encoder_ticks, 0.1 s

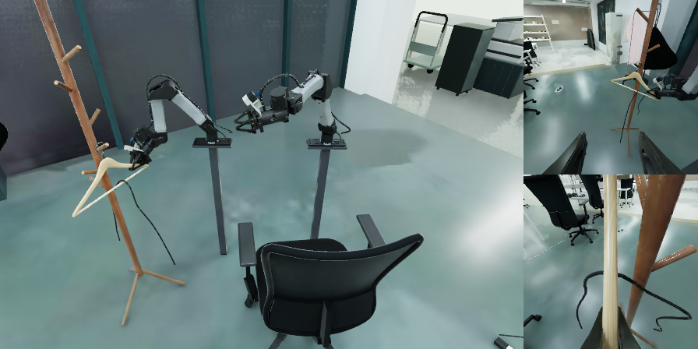R joints -73 128 41 58 -48 -17, 246 -673 883, 89 -33 -32, -38 -92 -9, 11. L joints -35 118 109 -5 42 9, 420 -119 1214, 20 -96 -17, -98 -21 1, 55. Camera 1544 5 1779, -81 -2 -58, -3 100 0
1222,3510,2520,2708,1502,1856,11,1650,3394,3291,1995,2530,2147,55

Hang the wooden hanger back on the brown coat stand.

1204,3546,2553,2689,1479,1829,0,1650,3394,3291,1995,2530,2147,55
